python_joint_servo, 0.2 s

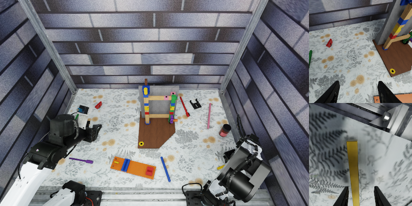R joints -45 82 42 -50 0 27, 150 -455 21, -1 -1 -100, -95 -31 1, 41. L joints -17 46 55 -43 1 1, 258 226 262, 79 -25 -57, -30 -95 0, 60. Camera -122 -53 875, 64 0 -77, 0 -100 0
right.servo_j([-0.780, 1.428, 0.736, -0.867, 0.006, 0.472])
right.gripper.move(0.041)
left.servo_j([-0.289, 0.796, 0.954, -0.753, 0.010, 0.013])
left.gripper.move(0.060)

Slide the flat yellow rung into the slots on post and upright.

right.servo_j([-0.776, 1.438, 0.712, -0.845, -0.006, 0.476])
right.gripper.move(0.042)
left.gripper.move(0.061)
